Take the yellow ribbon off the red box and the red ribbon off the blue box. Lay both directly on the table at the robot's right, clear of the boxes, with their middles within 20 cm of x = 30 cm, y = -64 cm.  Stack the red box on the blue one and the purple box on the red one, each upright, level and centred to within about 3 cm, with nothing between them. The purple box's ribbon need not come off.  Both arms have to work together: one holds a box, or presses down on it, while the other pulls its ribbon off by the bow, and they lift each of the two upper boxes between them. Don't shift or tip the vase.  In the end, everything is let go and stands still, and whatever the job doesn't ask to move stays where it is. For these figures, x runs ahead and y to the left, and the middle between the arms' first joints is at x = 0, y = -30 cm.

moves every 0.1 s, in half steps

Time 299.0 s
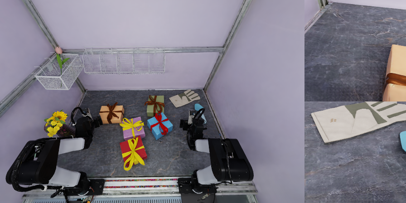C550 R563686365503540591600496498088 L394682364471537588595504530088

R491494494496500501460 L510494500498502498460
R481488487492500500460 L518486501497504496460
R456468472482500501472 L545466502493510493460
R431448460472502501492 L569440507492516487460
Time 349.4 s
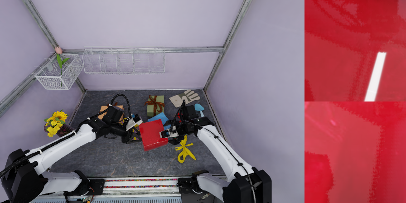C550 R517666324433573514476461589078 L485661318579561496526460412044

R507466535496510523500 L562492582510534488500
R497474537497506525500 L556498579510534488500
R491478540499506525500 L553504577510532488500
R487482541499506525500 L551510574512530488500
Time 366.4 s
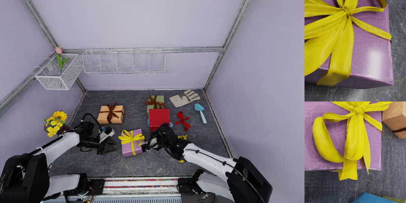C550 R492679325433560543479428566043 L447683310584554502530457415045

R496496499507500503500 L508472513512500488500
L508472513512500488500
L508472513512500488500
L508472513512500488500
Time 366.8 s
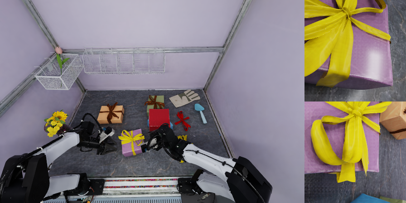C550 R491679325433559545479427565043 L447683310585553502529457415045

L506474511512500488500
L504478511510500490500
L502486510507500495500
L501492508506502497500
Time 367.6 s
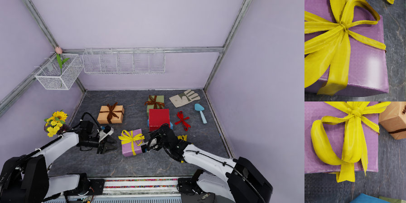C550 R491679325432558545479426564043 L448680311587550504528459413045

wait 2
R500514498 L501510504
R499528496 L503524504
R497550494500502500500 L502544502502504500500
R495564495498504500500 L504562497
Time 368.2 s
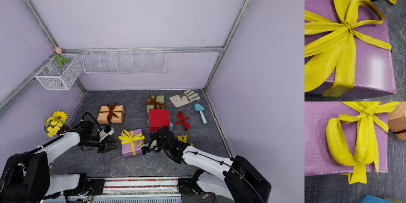C550 R491684323433559545478427565043 L448683312587549504527460413045

R494564499500506500500 L505568495498506500500
R491554504503508504500 L506564497500506500500
R485532509505508505500 L508550500504506501500
R481522508505508507500 L512542500504506501500
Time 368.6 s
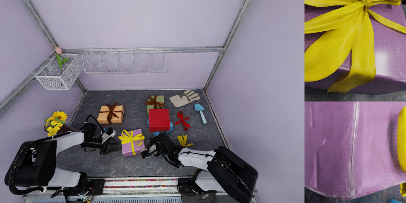C550 R491695321435561545478428566043 L448691313587549502526459413045

R477510508503506507500 L520532498504504501500
R474510505503506506500 L524528498
R476508504501506504500 L524522498
R478506502 L522518500
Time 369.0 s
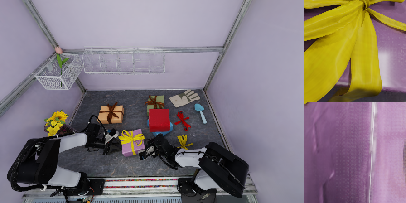C550 R488697320434559546480427565043 L452693314587548502523461411045

R480496504501502504500 L514514501496500501500
R479490506501500506500 L510512498496500501500
R472480503502494510500 L507506497498500498500
R463472497501490514500 L510500498501502496500
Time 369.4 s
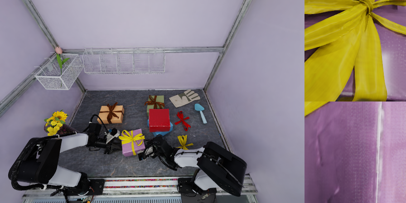C550 R487697320434559546480427565043 L453694314588548502523461411045

R454462492501486518500 L512494498503504493500
R444454486502482522500 L514488499502504491500
R447444490502482522500 L514478497502504491500
R449436491502482520500 L514468497502504491500
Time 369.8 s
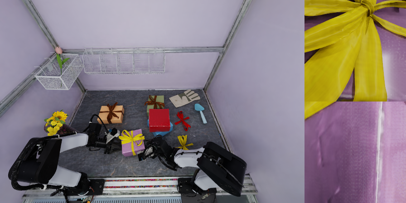C550 R486697319433559546480427565043 L453693314588548502523461411045

R448412494502482520500 L512444500502504491500
R448390495502484520500 L509422502502504491500
R446382496502484520500 L505414503502504491500
R444386496501482518500 L503416504500504492500
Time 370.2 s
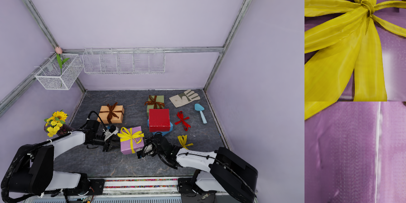C550 R485688320433558547481426565043 L452684316588548503524462411045

R446400494501480516500 L504430499498504490500
R448410492501480516500 L507440497498504490500
R451422487501480516500 L509452494500504490500
R453430487501480518500 L511460494502504489500
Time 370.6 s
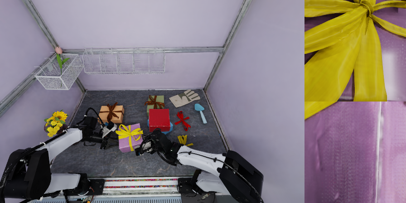C550 R484682322434559546481427566043 L451678317587548502524461411045

R453436487504480520500 L511468496502504489500
R453442487504480520500 L512472498504504489500
R453442487504480520500 L512476498504504489500
R453442487504480520500 L512476500506504489500
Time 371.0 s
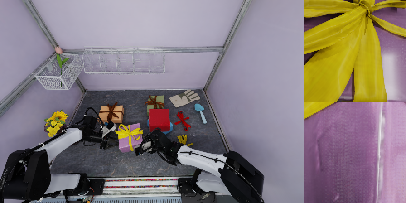C550 R484681321434559546481427566043 L451677316587549502524460411045

R453442487504480520500 L512476500506504489500
R453442487504480520500 L512476500506504489500
R453442487504480520500 L512476500506504489500
R455446486504480520500 L512476500506504489500
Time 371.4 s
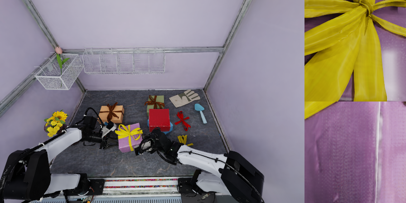C550 R484681322434560546480428566043 L451677316587549502524460412045

R455448486504480520500 L514476499506504489500
R455448486504480520500 L514476499506504489500
R455438488504480520500 L513466502506504489500
R455428490504480520500 L513456506506504491500
R457402496504480520500 L514428512506506489500
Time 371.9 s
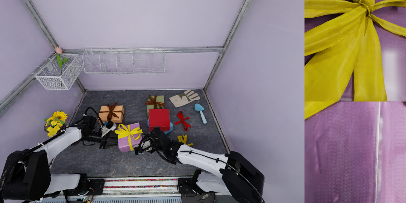C550 R484679322435560546480428566043 L451676317587549502524459412045

R459382500504480520500 L515406515506506489500
R467360506504480520500 L524386520506506489500
R475354507501480518500 L532376518504506489500
R491358506499480516500 L549380521500512490500
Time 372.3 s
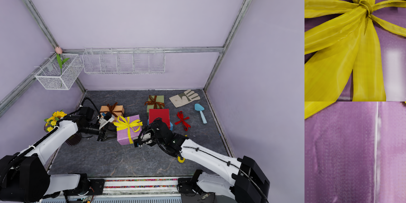C550 R485663328435558549483426565043 L452660323588548504524464410045

R507368507499484516500 L563388523496516491500
R519394505497486515500 L578416524492520491500
R527420501496488513500 L584444525489520494500
R520440498496486511500 L579466518487520494500
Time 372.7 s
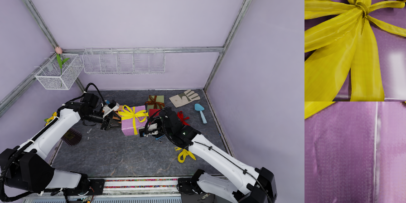C550 R494650333438558553488426566043 L461646330588547499517465408045

R523452502498488513500 L583478519489520496500
R526458507501488514500 L588484522491520496500
R526462507503488514500 L590488522493520495500
R529470511503490514500 L594496523495520495500
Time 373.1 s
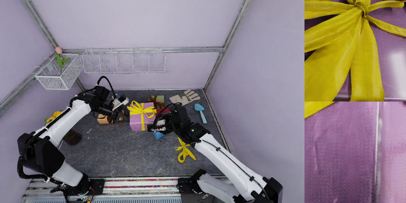C550 R504648337442559556492428569043 L471644336588547490510462408045

R531476513505488513500 L596504525495520497500
R525480512505488513500 L592508521497518496500
R527490513505488513500 L594516521497518496500
R527500513505486513500 L595524519497518496500
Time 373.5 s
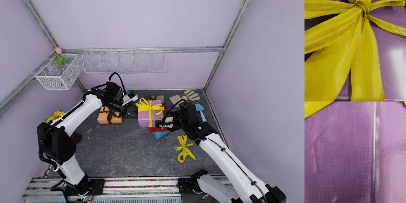C550 R515648341445559559496428569043 L482645342587547484504461408045

R512500508505484513500 L579520511499516496500
R507502507505484513500 L577524510499514496500
R499500506507482513500 L570522505502512498500
R497498507507482515500 L566516506503512495500
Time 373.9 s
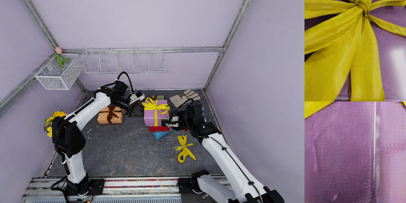C550 R523651344447560560498428570043 L489648346586546480501460408045

R489504506507482513500 L559524501504510497500
R480508504507480515500 L550528497502510498500
R478510502507480515500 L548530495502510498500
R474506501505480513500 L544524494501508496500
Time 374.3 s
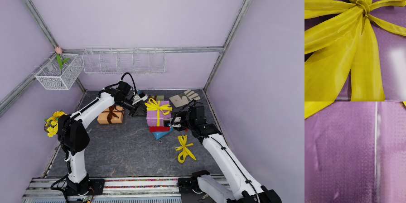C550 R525655345447559561499428569043 L492652348586547479500460408045

R471502499505482513500 L539522491503508495500
R467502498505480513500 L537520489503508495500
R467506496505480513500 L534526485503508495500
R466510494505480513500 L534530484502508498500
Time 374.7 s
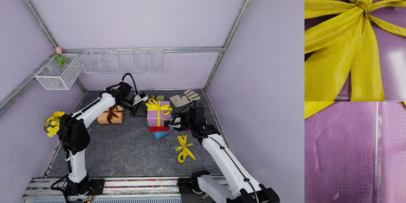C550 R526657345447559561499427569043 L493654348586546480500460408045

R466508492503480514500 L534528484502508498500
R466504494503480514500 L534524484503508495500
R466500492503480514500 L534520484501508496500
R466498490503480514500 L533518482501508496500
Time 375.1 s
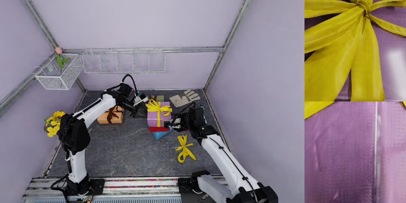C550 R526658346447558562498427568043 L493655349586546480500461408045

R464496491501480514500 L533514482502508498500
R465494488501480514500 L533514480500508498500
R465494488501480514500 L533512480500508498500
R465494488501480514500 L533512480500508498500
R465494488501480514500 L533512480500508498500
R465494488501480514500 L533512480500510498500
R474498493500486510500 L525516483498508500500
R483502497500490508500 L520520486498504502500
R492502501499494506500 L516522487497504505500
R499504504501498504500 L510524490495502507500
R505504507500502502500 L506526491493500507500
R510506508500504500500 L502526491494500509500
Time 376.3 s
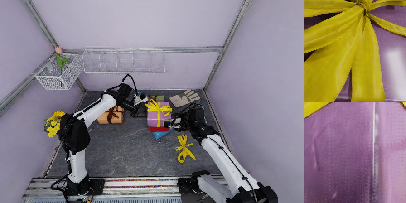C550 R526658346447558562499426568043 L493656349586547480500461408045

R522502506 L491520494494500509500
R534498506 L478518494496500509500
R551492503 L458508496498500509500
R564486496 L442500497499500506500
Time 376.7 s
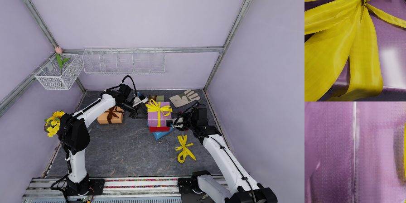C550 R531658348449557564501425566043 L490657347585548478500459409045

R565480490 L432490496
R556482481494494499500 L438482493
R543490478492494500500 L451474487
R530500476490494500500 L466470482504504499500
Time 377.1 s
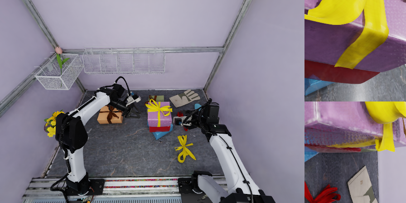C550 R541653348449555566501423564043 L481657349584549479503457410045

R524508477488494500500 L470470483504504499500
R523506479490496502500 L474472482504504499500
R523504483490496502500 L477472486
R519506484490498502500 L479474486
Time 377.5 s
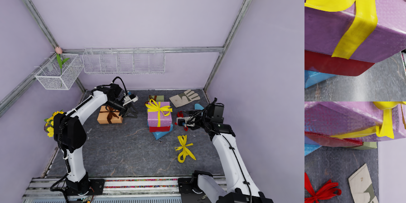C550 R544651346449555565499423564043 L477655348584550478502458409045

R517506485490498502500 L479474488
R518508486488498502500 L479474488
R520508486488500502500 L482474489
R516510489489500504500 L488476488
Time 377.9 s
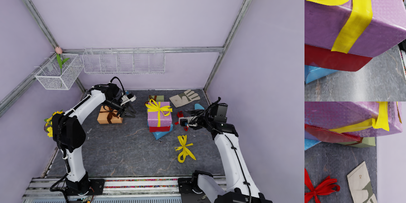C550 R546650346449555565499423564043 L474654348584550478501458409045

R510514488489500504500 L492480487
R506516489489500504500 L496480489
R504516491489500504500 L496480491
R504516491489500504500 L496480491
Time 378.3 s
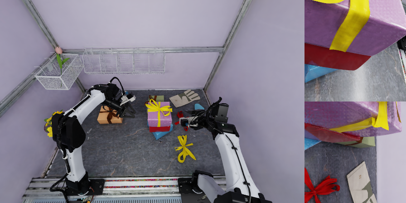C550 R546650346448555565498423564043 L474654347584550478501458409045

R506516491488500502500 L497480493
R506516491488500502500 L497482493
R507516493488502502500 L497482493
R507514493489502504500 L497482493
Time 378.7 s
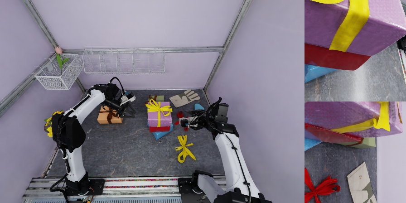C550 R546650345448555565498423564043 L474654347584550478501458409045

R507514493489502504500 L497482493
R507514493489502504500 L499482492
R507514493489502504500 L499482492
R507514493489502504500 L499482492
R507514493489502504500 L499482492
R505512495490502502500 L499482492
R503508495492500501500 L497484493
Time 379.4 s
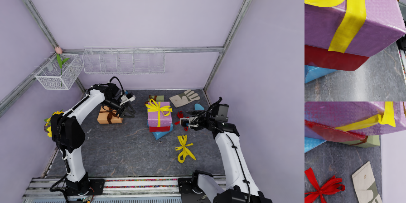C550 R547651345448557563499426567043 L474653347584549478501459409045

R502504498 L499490494
L499496496
hold
hold
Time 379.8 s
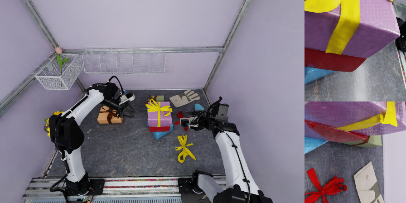C550 R547652345447558562499426568043 L473651346584549479501460409045

hold
hold
hold
hold
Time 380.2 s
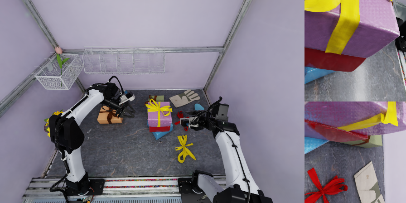C550 R547652344447558562499427568043 L473651346584549479501459409045

hold
hold
hold
hold
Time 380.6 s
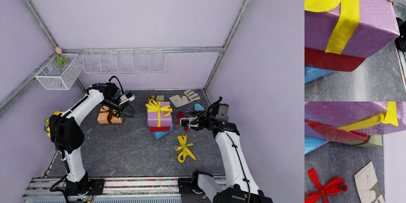C550 R547652344447558562499427568043 L473651346584549479501459409045

hold
hold
hold
hold
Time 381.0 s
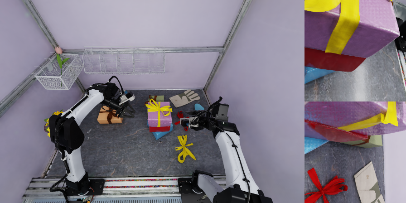C550 R547652344447558562499427568043 L473651346584549479501459409045

done
